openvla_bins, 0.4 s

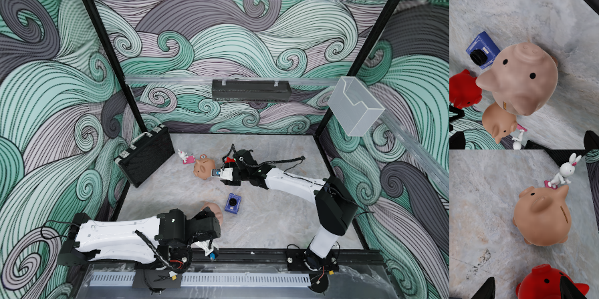R -8 116 857, -64 12 76, 4 -98 19, 52. L -85 285 709, 19 14 97, -75 66 5, 97. Camera 868, 2 -66 -75

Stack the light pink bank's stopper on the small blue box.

148 132 114 109 81 183 83 128 128 128 128 128 128 254
